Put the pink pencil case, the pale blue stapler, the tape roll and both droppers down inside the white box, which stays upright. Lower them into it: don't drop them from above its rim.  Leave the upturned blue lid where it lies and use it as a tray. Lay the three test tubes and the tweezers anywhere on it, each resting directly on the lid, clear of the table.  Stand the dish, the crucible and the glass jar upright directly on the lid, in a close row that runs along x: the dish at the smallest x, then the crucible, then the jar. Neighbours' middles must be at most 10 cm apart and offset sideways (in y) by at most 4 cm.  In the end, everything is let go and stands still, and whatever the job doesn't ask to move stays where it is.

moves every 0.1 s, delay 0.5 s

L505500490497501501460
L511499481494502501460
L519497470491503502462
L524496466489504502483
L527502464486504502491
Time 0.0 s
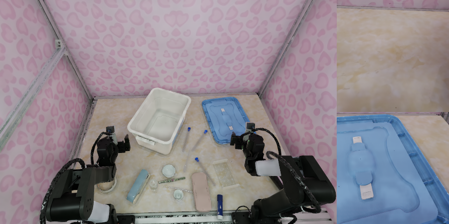C551 R593704377516538591599493486095 L431700375499538593600498502095

L527511462482503503500
L529515463480502503500
L529512466481501503500
L529503471483500503500
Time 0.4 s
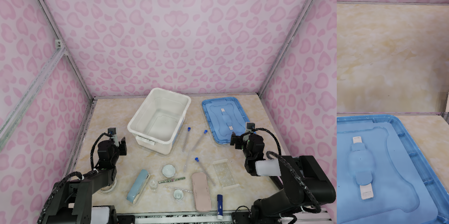C551 R593704377516538591599493486095 L436697368503541591600499497039

L529496475485500503500
L529493478485499503500
L529493478486499503500
L529494479486498504500
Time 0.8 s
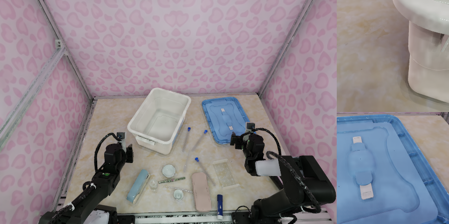C551 R593704377516538591599493486095 L448699357509555583599500489039

L529496479485498505500
L529496481486498505500
L529495483486498505500
L530495484487497505500
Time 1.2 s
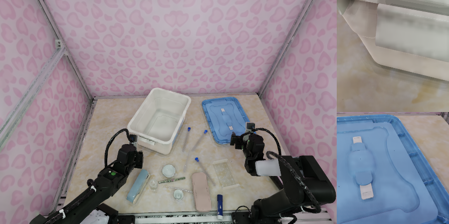C551 R593704377516538591599493486095 L461698349513566574598501482039

L532494485487498505500
L533494487488498505500
L533494489488498506500
L533495490488498506500
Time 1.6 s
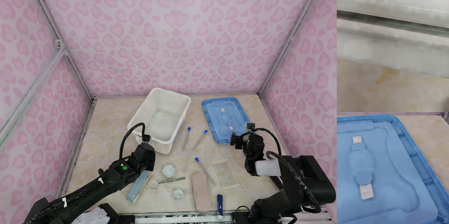C551 R593704377516538591599493486095 L475697343514577563597501477039

L534496490487499506500
L534496491486500506500
L535497492485501506500
L521499492488500505500
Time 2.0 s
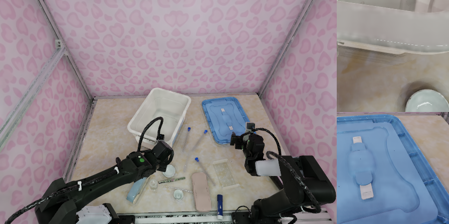C551 R593704377516538591599493486095 L488696340513584552597501474039

L517501494488501505500
L514501495488501505500
L519500499488501505500
L512501497491501504500
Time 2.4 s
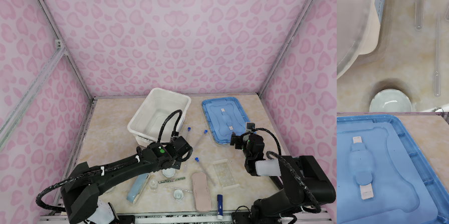C551 R593704377516538591599493486095 L503694340510590542596502473039

L505502497491501505500
L502502497492501505500
L505500501492501504500
L504501500493501504500
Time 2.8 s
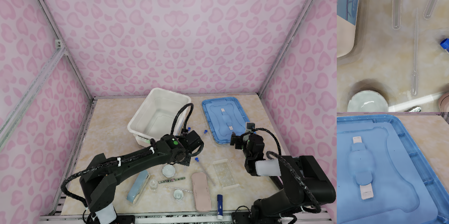C551 R593704377516538591599493486095 L511694341510594534596501471039

L501502499493501504500
L500501500494502504500
L501501500494502504500
L501501501494502504500
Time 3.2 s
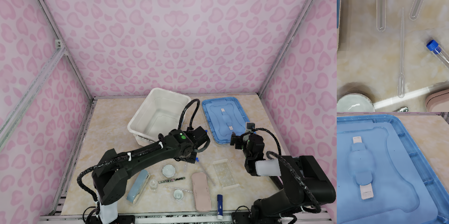C551 R593704377516538591599493486095 L515694342509596528595500470039

L499501499495501504500
L495501498495501504500
L493501497496501504500
L494500497497501503500
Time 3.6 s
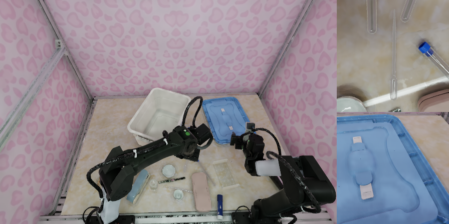C551 R593704377516538591599493486095 L518695343509597524595499469039

L494500498498501503500
L495500497498501503500
L495500498498500503500
L497500499
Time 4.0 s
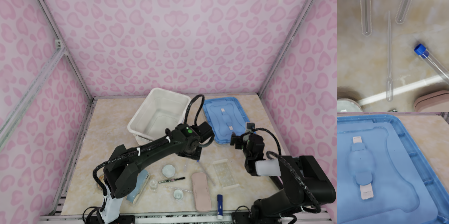C551 R593704377516538591599493486095 L519695343508597522595499469039

L498501499
L498501499
hold
hold
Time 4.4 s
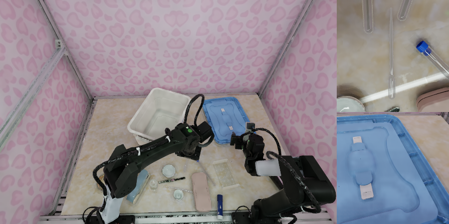C551 R593704377516538591599493486095 L518695343507598520595500468039

hold
L500508498497500500500
L499516496494500501500
L498527493491500503500
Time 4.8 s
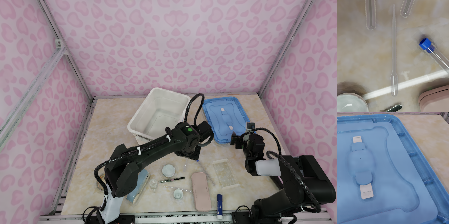C551 R593704377516538591599493486095 L518695343506598519595501468039

L496536491489500504500
L495541488488501504500
L495542487488501504500
L497530491491500502500
L499527493494500501500
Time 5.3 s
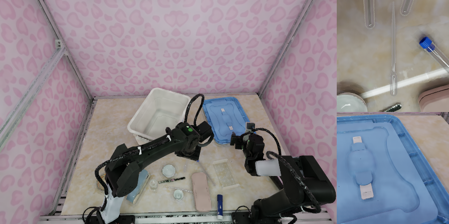C551 R593704377516538591599493486095 L518698342505599516595500469039

L499525495496500500500
L498526495496501501500
L498522496496501501500
L497520496
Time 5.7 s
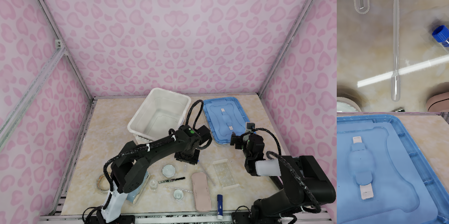C551 R593704377516538591599493486095 L516709340500600504595501468039

L497517496
L497517496
L497516497
L497517497
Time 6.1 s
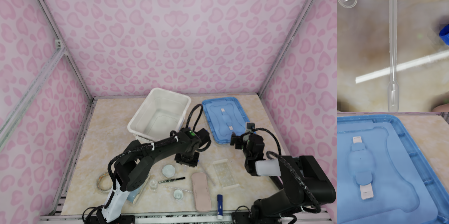C551 R593704377516538591599493486095 L517715339500600501595500468039

L496517497
L496517496
L496514496
L496511496
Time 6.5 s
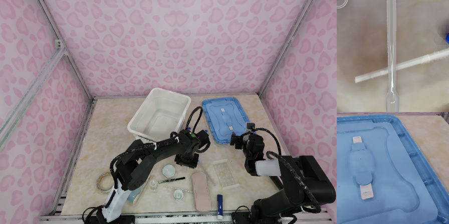C551 R593704377516538591599493486095 L517718339501600501595499468039

L496509497
L496508496
L496507496
L497504498
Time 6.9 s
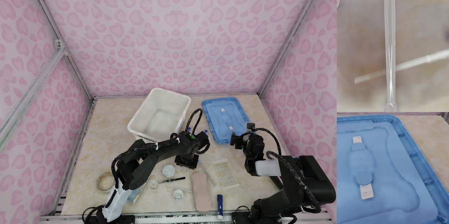C551 R593704377516538591599493486095 L517721339501600501595499468039

L499501499
hold
hold
L500500500500500500461
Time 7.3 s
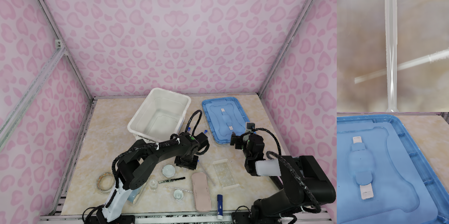C551 R593704377516538591599493486095 L516722338500600500595500468039

L500500500500499500461
L500500500500500500484
L500500500500499500491
L500500500500500500491
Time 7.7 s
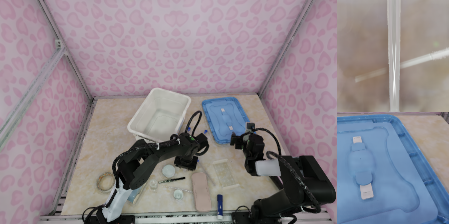C551 R593704377516538591599493486095 L516723338500600499595500468039

L500500500500500500491
hold
hold
hold
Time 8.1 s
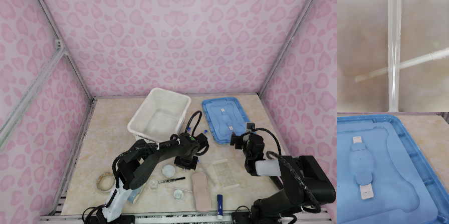C551 R593704377516538591599493486095 L516723338500600499595500468010

hold
R492496495498499500479 L500487500
R483493490496499501479 L500473500
R477489485495499501489 L502459502502500500491
R474488482494500501500 L505446504504501499491
R481495482493502501500 L505445505505501498491
R483501481491503501500 L500441506505502498491
R483501481490503501500 L496438507506502498491
R484499483491503501500 L495440507507502498491
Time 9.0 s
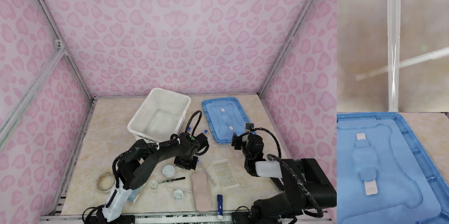C551 R589702375513539591599493489075 L515720338498600498595501468011

R483495483492503501500 L492439510507502497491
R483496482492503501500 L487438512507502497491
R485498482492503501500 L486442513507502497491
R485498481492503501500 L483442514508503496491
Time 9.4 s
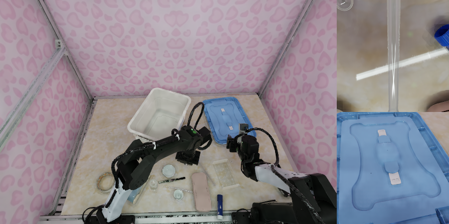C551 R580701369509546588600494493075 L517709340499600499594501467010

R484498480492504501500 L481441514508503496491
R485497481493503500500 L481445514508503496491
R483496479493503500500 L478445517508503496491
R482496476492503500500 L474448518508504496491
